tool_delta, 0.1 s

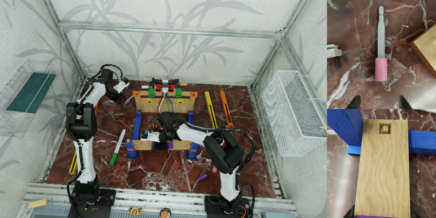R -51 927 416, -59 81 -2, -2 1 100, 54. L -246 898 697, 27 90 35, 79 0 -61, 43. Camera 967, 0 82 57, 100 0 0

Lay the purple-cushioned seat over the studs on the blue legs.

R499499498500499500489 L500500500500500500499
